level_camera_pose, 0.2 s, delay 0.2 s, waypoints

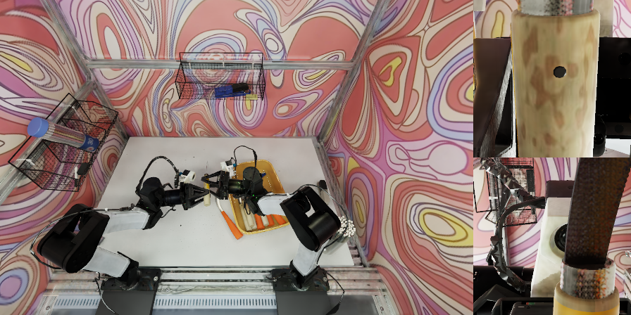R -113 665 424, -99 1 12, 1 100 0, 58. L -109 675 386, 99 1 13, 1 -100 2, 22. Camera 883, 0 77 64, 100 0 0
R472666356401501512501600500058 L473669347599501513501400502022

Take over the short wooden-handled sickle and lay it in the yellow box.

R471668357401501515501600498060 L473668346599501513501400502000
